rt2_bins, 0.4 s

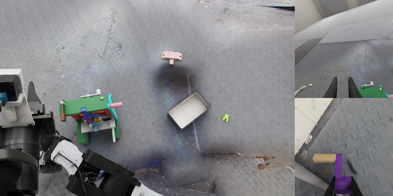R 309 309 51, -17 65 -74, 98 3 -20, 22. L 380 115 525, 98 -2 -20, -9 -94 -32, 20. Camera 165 -64 875, 34 -10 -93, -29 -96 0

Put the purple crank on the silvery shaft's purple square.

0 144 110 136 129 104 80 255 128 128 128 128 128 128 199
